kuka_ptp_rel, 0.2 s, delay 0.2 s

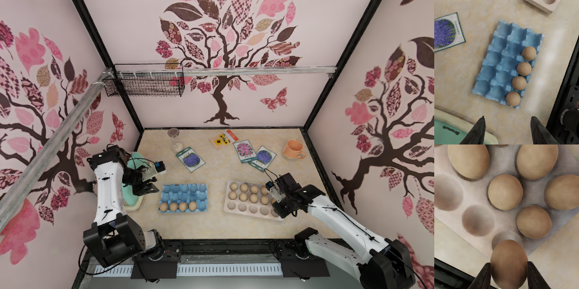R joints 24 56 35 -58 0 -9, 155 -234 83, 18 8 -98, 56 -83 3, 38. L joints 23 76 75 -91 29 93, 209 307 219, 17 -44 -88, -93 -36 1, 50. Camera -131 43 888, 64 0 -77, -1 -100 -1

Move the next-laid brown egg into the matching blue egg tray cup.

R: PTP_REL {A1 4.32, A2 2.69, A3 5.66, A4 -3.02, A5 0.13, A6 0.76}
R: GRIP(32.9)
L: GRIP(48.8)
